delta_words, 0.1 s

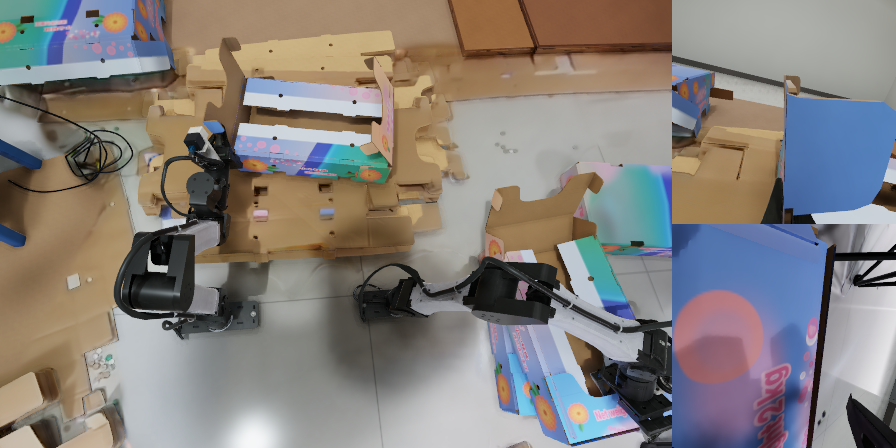R 614 835 -82, 29 75 -60, 17 -65 -74, 91. L -254 771 537, 2 -15 99, 97 -25 -6, 3. Camera 1017, 3 93 36, 100 -3 0

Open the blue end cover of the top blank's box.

R right 4 up 24 near 8 tipnear 1 tipright 2 open 1 L right 0 tipaway 0 close 3
